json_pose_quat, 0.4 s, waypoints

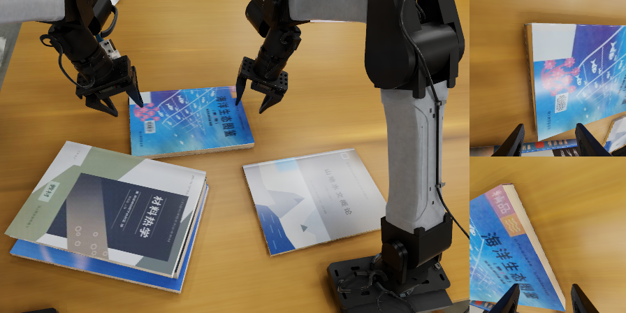R 404 -154 48, -3 24 -97, -33 -92 -22, 55. L 399 111 69, -1 -34 -94, 3 -94 34, 54. Camera -112 28 567, 58 -18 -80, -18 -98 9
{"right": {"position": [0.404, -0.154, 0.048], "rotation": [0.119, -0.979, 0.163, 0.033], "gripper": 0.055}, "left": {"position": [0.399, 0.111, 0.069], "rotation": [0.171, 0.985, 0.016, -0.008], "gripper": 0.054}}

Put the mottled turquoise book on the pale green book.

{"right": {"position": [0.405, -0.144, 0.063], "rotation": [0.139, -0.990, -0.011, 0.002]}, "left": {"position": [0.396, 0.113, 0.068], "rotation": [0.172, 0.985, 0.017, -0.003], "gripper": 0.055}}
